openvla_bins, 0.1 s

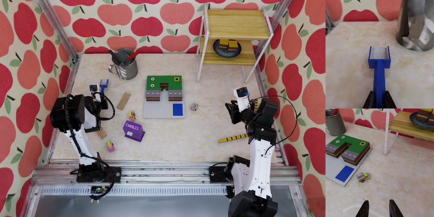R 296 -19 867, -36 -47 81, 91 -37 19, 27. L -341 -77 1103, 2 -66 75, 100 0 -2, 16. Camera 968, -1 -48 -87

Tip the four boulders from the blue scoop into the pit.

128 128 128 128 128 128 77 128 129 130 129 128 128 0
